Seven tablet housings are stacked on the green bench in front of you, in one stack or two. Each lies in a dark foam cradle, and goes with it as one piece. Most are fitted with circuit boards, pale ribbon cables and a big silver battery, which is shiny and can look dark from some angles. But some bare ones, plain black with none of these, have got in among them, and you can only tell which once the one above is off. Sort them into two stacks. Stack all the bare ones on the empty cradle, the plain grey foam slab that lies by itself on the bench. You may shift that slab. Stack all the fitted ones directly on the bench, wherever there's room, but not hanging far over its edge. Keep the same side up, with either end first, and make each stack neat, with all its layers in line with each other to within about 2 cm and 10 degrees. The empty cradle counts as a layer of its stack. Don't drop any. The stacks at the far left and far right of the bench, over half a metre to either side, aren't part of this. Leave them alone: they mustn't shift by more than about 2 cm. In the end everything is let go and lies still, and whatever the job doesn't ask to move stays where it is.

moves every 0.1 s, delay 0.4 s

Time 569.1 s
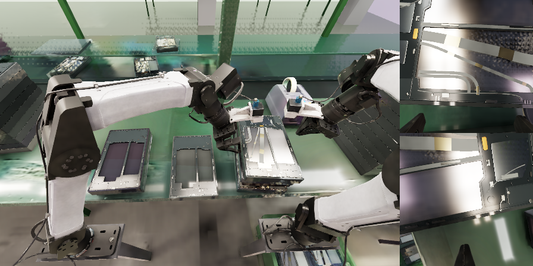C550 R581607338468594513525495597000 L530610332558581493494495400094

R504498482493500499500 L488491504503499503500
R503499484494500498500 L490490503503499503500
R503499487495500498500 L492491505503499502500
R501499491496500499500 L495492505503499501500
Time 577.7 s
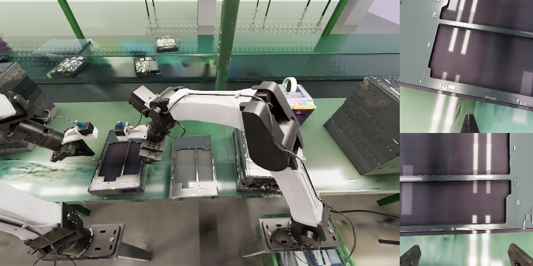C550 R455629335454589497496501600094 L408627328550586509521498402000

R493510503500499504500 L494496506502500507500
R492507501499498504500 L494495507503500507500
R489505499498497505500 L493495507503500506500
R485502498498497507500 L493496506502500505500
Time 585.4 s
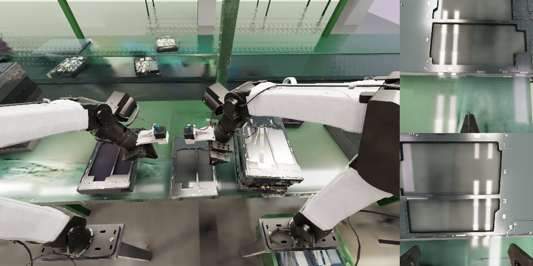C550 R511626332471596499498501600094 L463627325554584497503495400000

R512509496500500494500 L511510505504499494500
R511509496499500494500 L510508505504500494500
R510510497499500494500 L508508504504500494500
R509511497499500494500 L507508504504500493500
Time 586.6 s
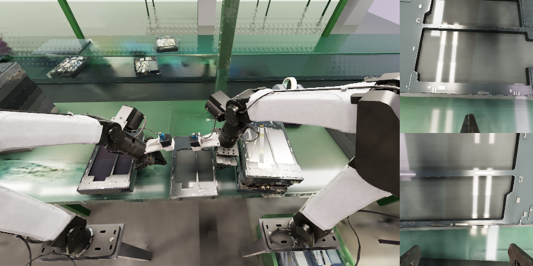C550 R518632332481598500498499600094 L469637324563578497503494400000

R504503496498500497500 L502500502
R503502497 L502499502
R502500498 L501498502
L501498500
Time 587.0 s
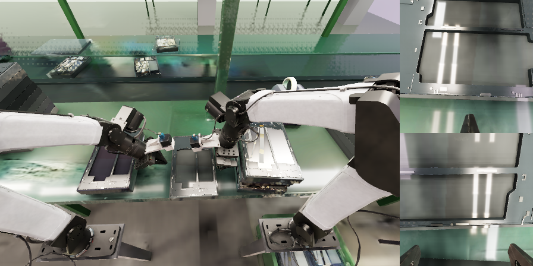C550 R518633331482598500498500600094 L470637325564577499504496400000

hold
hold
hold
hold
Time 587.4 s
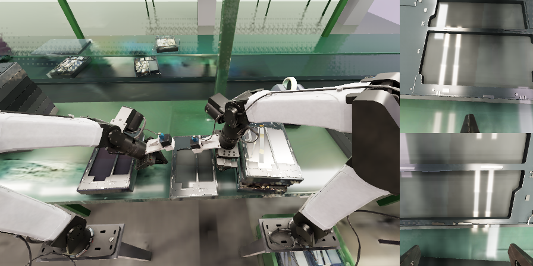C550 R519634330484599499498501600094 L470637326565576501504497400000

hold
hold
hold
hold
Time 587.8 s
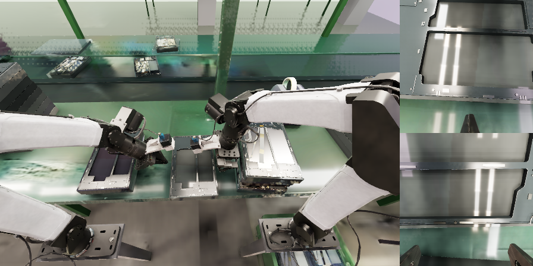C550 R519634330484599499498501600094 L470637325565576501504497400000

hold
R500506500 L500507498
R500512499 L501512497
R500516498 L501515497
R499512500 L502512500
R497510502 L503512502500500499500
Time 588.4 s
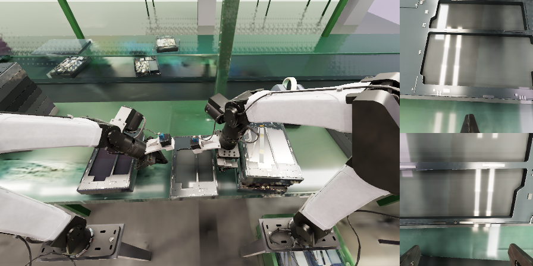C550 R519634330484599499498501600094 L470637325565576501504497400000

R496508503 L503512502
R497510502 L503514502499500498500
R497511501 L503514502
R498509501 L503511502
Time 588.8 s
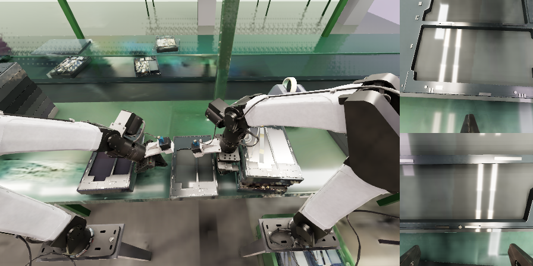C550 R520637329485599497498502600094 L470640324565576501505498400000

R496507502 L504509502500500498500
R495506502 L505508502
R496505502 L504508502
R497504502 L503507501
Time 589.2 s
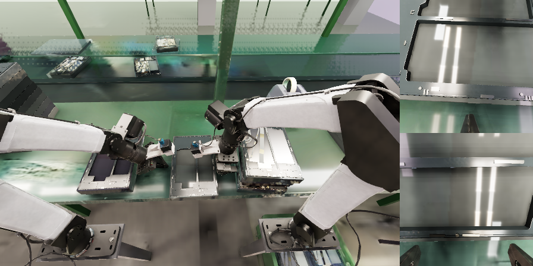C550 R520639329485599498498502600094 L470642324566575501505497400000

R498503502 L503506501
R499502501 L502505500
R499502501 L502506499
R499502501 L502506499
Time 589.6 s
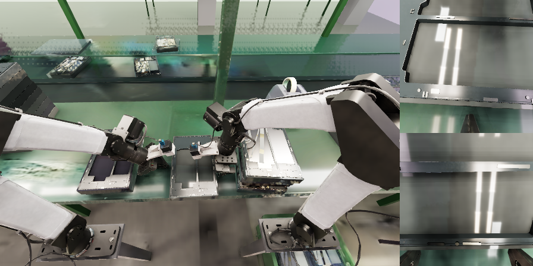C550 R519641329484599498498502600094 L471643325567574502505498400000

R500502500 L501505499
L500505499
L498505498
L498505498
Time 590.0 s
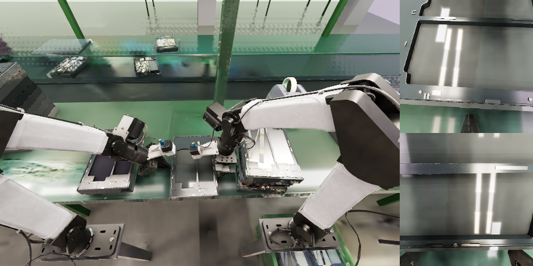C550 R519641329484599498498502600094 L471644325568574502505498400000

L497505498
L497505498
L497505498
R497499500500499502500 L500501499499500499500
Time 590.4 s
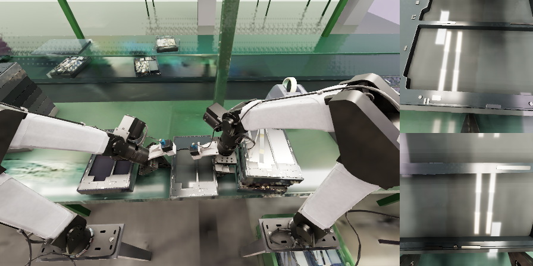C550 R519641329484599498498501600094 L472644325569573501504498400000

R493499500500499504500 L504497499500501496500
R490498500499499506500 L506495499500502495500
R488497500499498507500 L508492500501503493500
R484495500499498508500 L509490500502503493500
R482493501500498509500 L510488501503503492500
R478491502501497511500 L512485502504504492500
R473489504501496514500 L513482503504504490500
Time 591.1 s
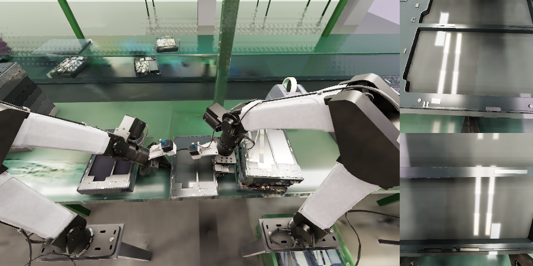C550 R518641330482598499498501600094 L473643325570571501504498400000

R473489503501496513500 L512482504504504491500
R473489503501496513500 L512482504504504491500
R473489504501496513500 L512483504504503491500
R473489504501496513500 L512482504505504491500
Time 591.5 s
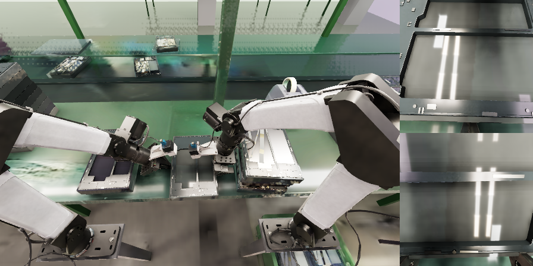C550 R517641330481598499498501600094 L474643324571570499502497400000

R473489504501496513500 L512482504504503491500
R473489504501496513500 L512482504505504491500
R473489503501496513500 L512482504505504491500
R473489503501496513500 L512482504505504491500
R477486503501497512500 L508482503503503493500
R481483502500498510500 L504481502501501495500
R482477502500497511500 L504476501501501495500
R482471502499497512500 L504470500501501496500
R482462501499497514500 L503462503503501496500
R484455501500497515500 L502455507504501496500
R482449501500498516500 L499452507505502497500
R479448500500498516500 L497450505505503497500
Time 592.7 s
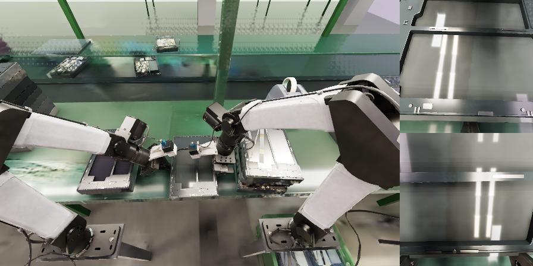C550 R516641329480598497498502600094 L473643323570571497502493400000

R474456501500498514500 L489454501504504498500
R470465500499499513500 L480458498503504498500
R463470503499499513500 L472464498502503499500
R456472504500499513500 L470467496502504499500
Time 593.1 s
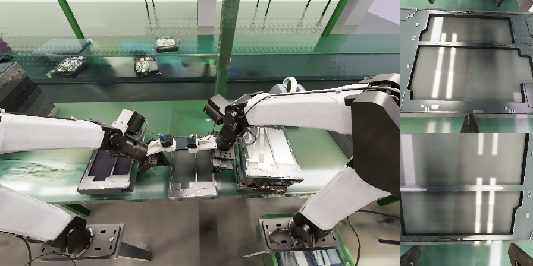C550 R512632329471596497497502600094 L473635323570571496502493400000

R454475505500500513500 L469469495502504498500
R454478506500500512500 L469470495502504498500
R456478506500500512500 L470471496502504498500
R456477507501500513500 L473472496502504497500
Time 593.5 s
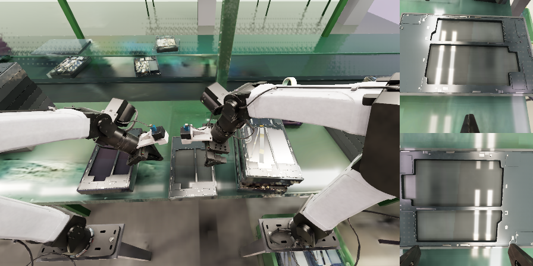C550 R503623330461592497495502600094 L465626323567574495502492400000

R457478507501500512500 L474474497502504497500
R458479506501500512500 L474477496502504498500
R457481507501500511500 L473481496501503498500
R458483506501500510500 L473483496501503498500
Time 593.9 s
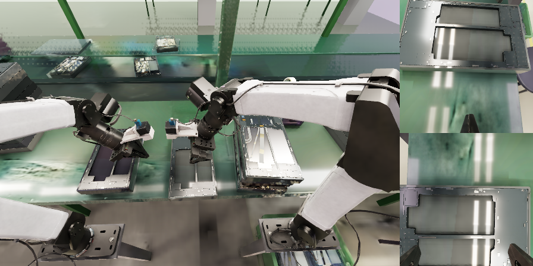C550 R492620331455589496494501600094 L455623323565576494502490401000

R458485507501500509500 L471486497501502498500
R458486507501500509500 L471487497502502498500
R458486507501501509500 L471487497502501499500
R459486506501501508500 L471487497502501499500
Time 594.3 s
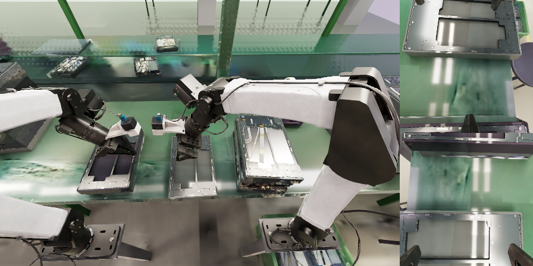C550 R481618332449586496494501600094 L446619323564576492502488401000

R459486506501500508500 L471487498501499499500
R459486507501500508500 L471488498501498500500
R459487507501500508500 L471489497500496501500
R459488506501501508500 L471489497500495501500
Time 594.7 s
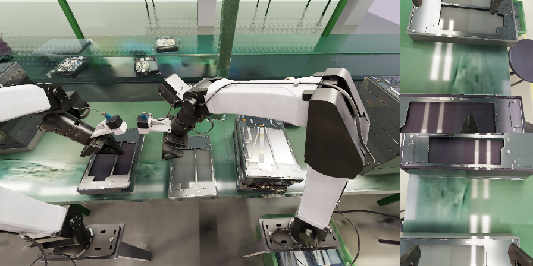C550 R470617332446584496494501600094 L436618323564576491503486401000

R459487505501500508500 L471489497500494502500
R459487505501500509500 L471489498500494502500
R460487506502500509500 L472489498500495502500
R461487506501501509500 L472490499500496502500
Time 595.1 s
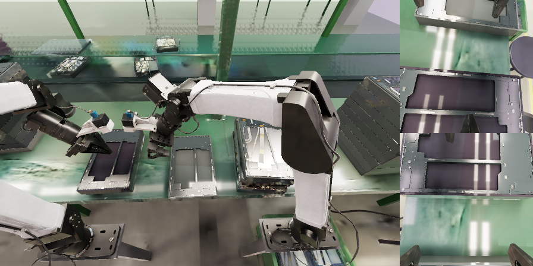C550 R459617333443582496494501600094 L427617323563577493508484402000

R464492506501501508500 L473495499501498503500
R467496506501501508500 L475499499501499503500
R476506507501501506500 L479506499502499503500
R482513507501501504500 L481512501503500503500
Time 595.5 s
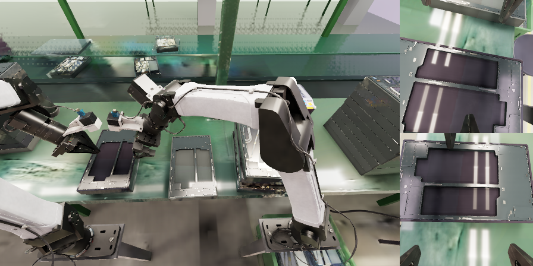C550 R448617334440580496493500600094 L417617324561579496516482403000

R490517508501501502500 L484517502504500504500
R495520507501501500500 L487521502504500504500
R501522506501502499500 L489520500504500504500
R505524506500502497500 L489516501504500504500
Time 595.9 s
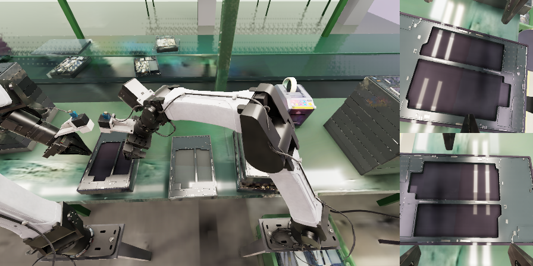C550 R441620334438578495494501600094 L410620324559581495519481404000

R508522507500503496500 L488510502504500505500
R510516509500503495500 L488506503504500505500
R515511512501504494500 L486501504505500506500
R521511514501505491500 L484499504505500507500
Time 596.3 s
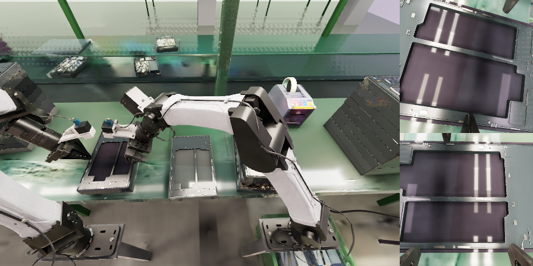C550 R442628334440580495495502600094 L407627323556583495519481404000

R525508512500505490500 L481495506505500509500
R527504512500505489500 L479492507506501510500
R519489508501503493500 L477482512508501511500
R511475503501501497500 L476474517510502511500
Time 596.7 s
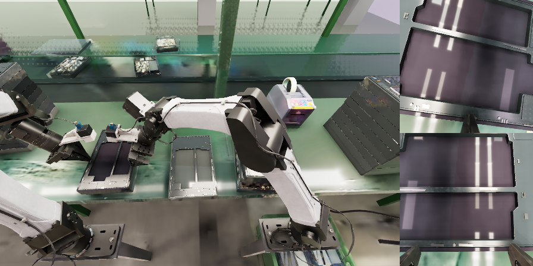C550 R444631334443582495496503600094 L404630324550586496520484403000

R499458502502499503500 L481464519512501508500
R490443502503498508500 L489458517512501505500
R490448504503498509500 L496465508509501502500
R494459503503498508500 L499473502506500500500
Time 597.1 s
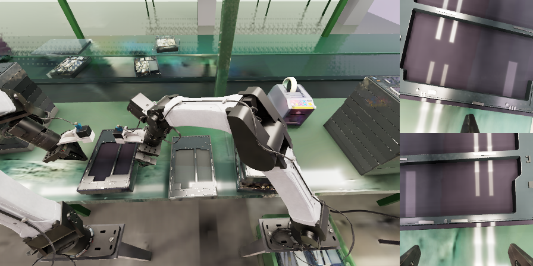C550 R451635335453588496500505600094 L400630326544590496520487403000

R497469501502498506500 L502481498504500499500
R497473501502498506500 L501483499504500499500
R496473501502498506500 L500484500505500500500
R495472502502498506500 L500484501505500500500
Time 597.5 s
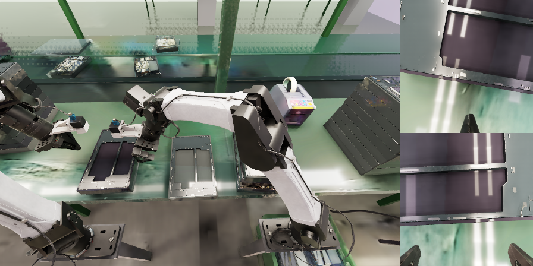C550 R450628336452588496500504600094 L395623331538592503519495402000

R495474502502499506500 L500486501505500500500
R496479503502499505500 L500489502504500499500
R498489502501499503500 L501495501
R499498502 L502499501
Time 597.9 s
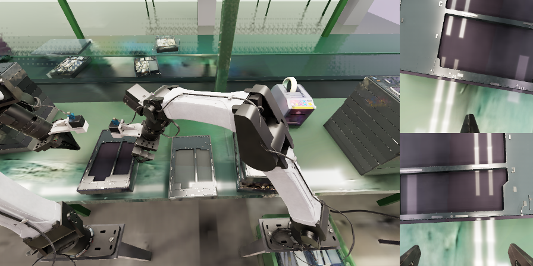C550 R450627335452588496500505600094 L396622331538592502519495402000

R500504501
R500505501
R500505501
R500505501
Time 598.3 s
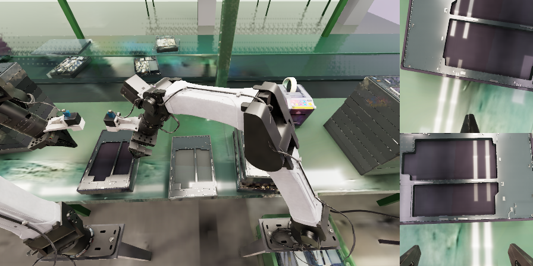C550 R449619335448585497498503600094 L395619331538592506519499402000

R500505501
R501506501
R501506501
R501506501
R501506501
R503503500500501498500 L502498500
R505500500500501497500 L504496500
R513498499500500495500 L512494499
R520496499501500495500 L519493498
R531498499501500494500 L530496497
R540498498502501494500 L537501495500498499500
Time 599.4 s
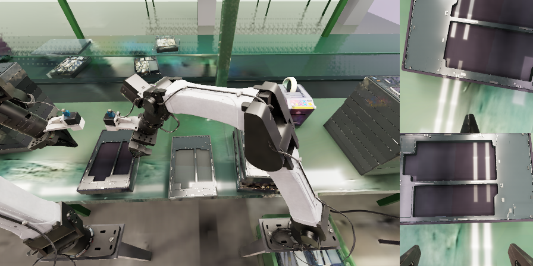C550 R449619335448585496498503600094 L396619331539592506519499402000

R546495497503500495500 L540505496499497499500
R544491498504500496500 L538506500500496499500
R542491499504499498500 L537506503501495499500
R540494499504499499500 L537507503502494499500
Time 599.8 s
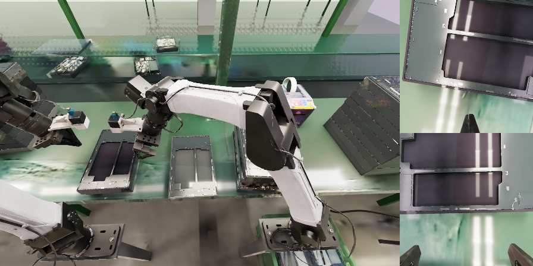C550 R454621335452588494498505600094 L402617330539592506517499401000

R541498498504499499500 L537507503502494499500
R540498498504499500500 L537506504502494499500
R539497498504499500500 L537506505502494499500
R539496498504499500500 L537507505502494499500
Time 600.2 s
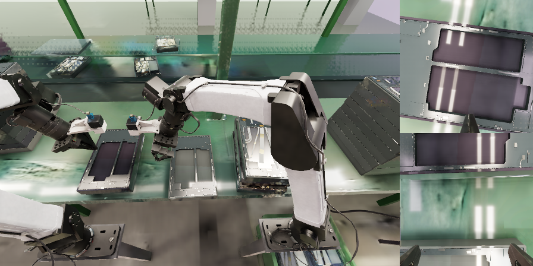C550 R468622333458590494498506600094 L415619328540592504516497401000

R539497498504499499500 L537507505502494499500
R539499497504498498500 L537506506503493499500
R540500496504498497500 L537506507503493498500
R541501496503498496500 L537506507503493498500
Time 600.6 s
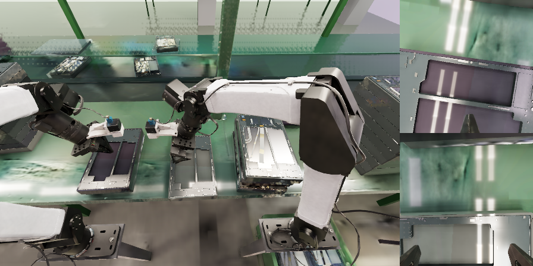C550 R482623332460592495499505600094 L428621326540591504516497401000

R543502496503498494500 L536506508503493498500
R544502495503498492500 L537506509504494498500
R546504492502498490500 L536506509504494498500
R546505491502498489500 L535507510505494498500
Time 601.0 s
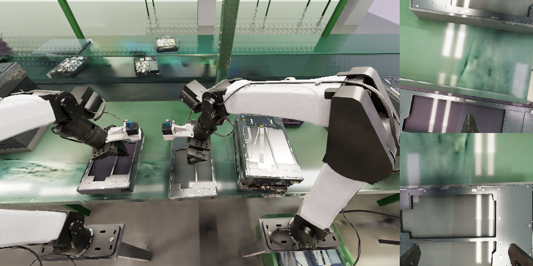C550 R494624332462592496499504600094 L441623324542591503517496402000

R535504492501498491500 L523505511505493498500
R530508492501498491500 L518510512505493498500
R526511493501498491500 L515513512505494497500
R525512492501499492500 L515514512505496497500
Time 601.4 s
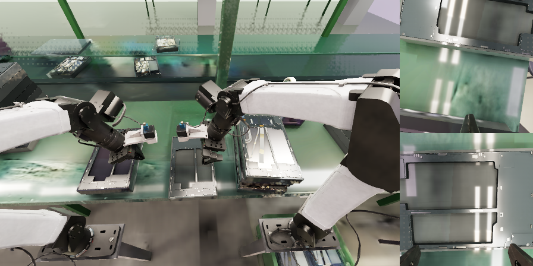C550 R506625332467594497499503600094 L454625322544590503517495402000

R520511494501499493500 L512515512505497497500
R514510495502499494500 L509514512505497497500
R511509496502500495500 L507513511504497497500
R510510496501500495500 L507512510504498496500
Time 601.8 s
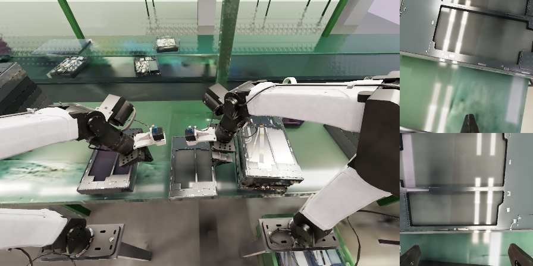C550 R513627331474597497497502600094 L460627322547588505520495402000

R509509496501500495500 L507510510504499496500
R508510496501500495500 L506510509504499495500
R508512496500500494500 L505509509504499495500
R507513495500500494500 L505508508504499495500
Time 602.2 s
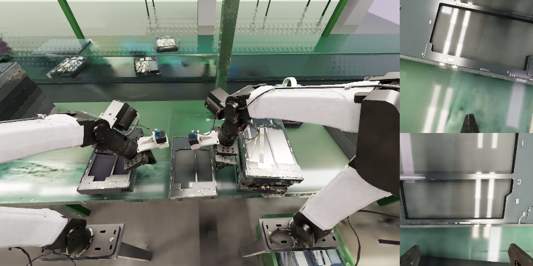C550 R516630330478598497497502600094 L461631322548587507522496402000

R506511494499500495500 L505506509504499496500
R506509493499500496500 L504503509504499497500
R506508493499500496500 L503502510503499498500
R506508492499500496500 L502502508503498498500
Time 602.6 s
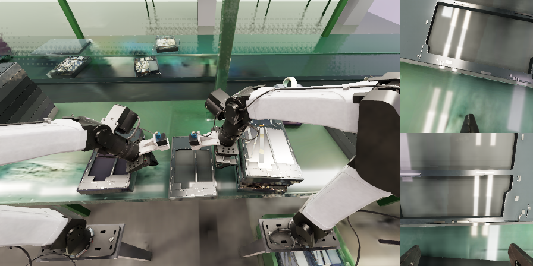C550 R517631331480598499498501600094 L463635322551585507521496402000

R506508492499499496500 L502502508502498498500
R505506494499500497500 L501502508503498498500
R503503497 L501501507
R502501499 L501501504
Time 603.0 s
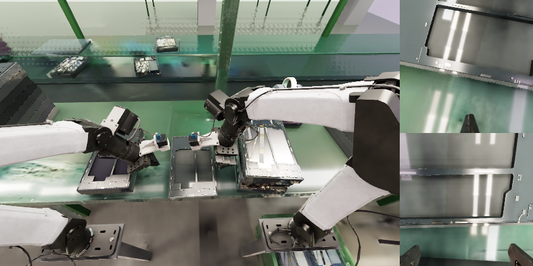C550 R517631332481598499498500600094 L463635322553585508521496402000

L501500502
L500501501
hold
hold
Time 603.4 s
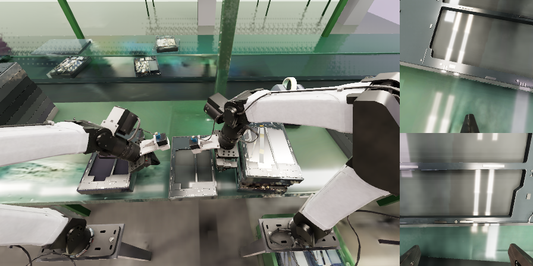C550 R518633330484599499497501600094 L463635324554584510522498402000

hold
hold
hold
R499509500 L502504501499497501500
